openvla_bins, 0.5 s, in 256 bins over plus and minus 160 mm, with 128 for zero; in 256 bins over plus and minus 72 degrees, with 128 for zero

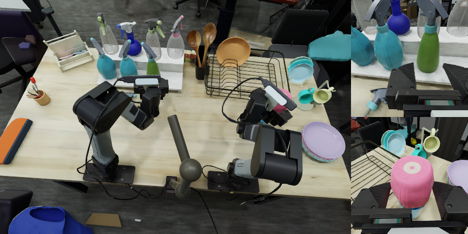R 430 -64 854, 80 -36 49, 57 72 -40, 92. L -113 -178 933, -10 -78 62, 99 -3 12, 67. Camera 849, 1 -49 -87

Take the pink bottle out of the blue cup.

130 132 129 126 129 130 254 91 186 129 88 111 155 115
